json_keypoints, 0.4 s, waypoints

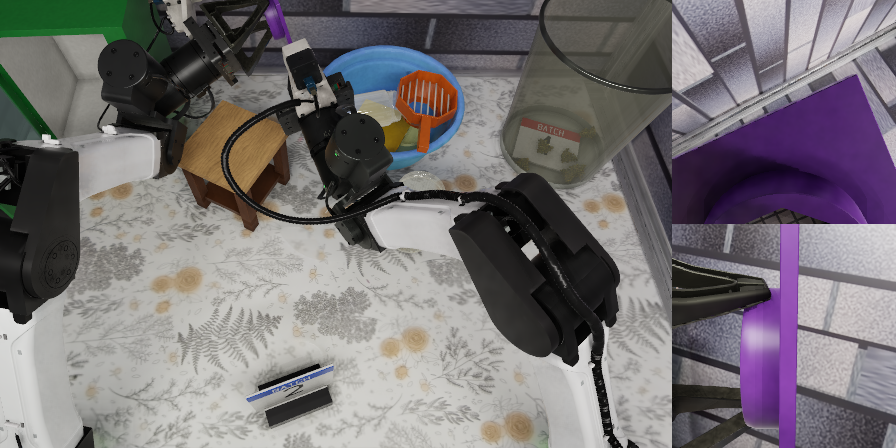R 506 45 263, 88 37 30, 32 -93 20, 5. L 540 85 297, 50 -81 31, -49 2 87, 67. Camera -3 -2 709, 49 -2 -87, 0 -100 2
{"right": {"points": [399.9, 0.7, 227.4, 501.9, 56.2, 260.4, 509.7, 33.0, 265.5]}, "left": {"points": [479.1, 181.8, 259.8, 518.2, 86.1, 334.6, 561.1, 84.0, 259.3]}}

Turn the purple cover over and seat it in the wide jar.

{"right": {"points": [400.0, 0.7, 225.9, 502.7, 53.3, 260.3, 508.9, 34.8, 264.4]}, "left": {"points": [478.5, 180.7, 259.2, 523.5, 85.4, 325.3, 555.9, 83.8, 268.4]}}
